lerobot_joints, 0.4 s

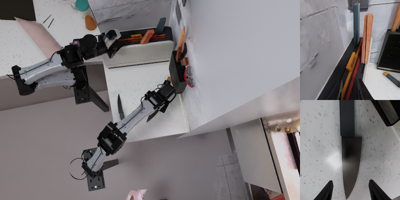R joints 33 128 108 -60 -3 -19, 394 34 70, 11 14 -98, 78 -63 0, 59. L joints 12 41 43 -20 -5 4, 284 305 303, 91 29 -29, 27 -96 -11, 27. Camera 302 -201 1382, 4 19 -98, 98 -20 0
{"right_j1.pos": 32.7, "right_j2.pos": 128.1, "right_j3.pos": 107.9, "right_j4.pos": -60.1, "right_j5.pos": -3.2, "right_j6.pos": -18.7, "right_grip.pos": 63, "left_j1.pos": 12.0, "left_j2.pos": 40.6, "left_j3.pos": 43.2, "left_j4.pos": -19.6, "left_j5.pos": -5.4, "left_j6.pos": 4.5, "left_grip.pos": 28}

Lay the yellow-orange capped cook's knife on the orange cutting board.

{"right_j1.pos": 32.2, "right_j2.pos": 120.8, "right_j3.pos": 89.7, "right_j4.pos": -35.4, "right_j5.pos": -8.0, "right_j6.pos": -18.0, "right_grip.pos": 62, "left_j1.pos": 12.0, "left_j2.pos": 40.6, "left_j3.pos": 43.3, "left_j4.pos": -19.6, "left_j5.pos": -5.4, "left_j6.pos": 4.5, "left_grip.pos": 28}
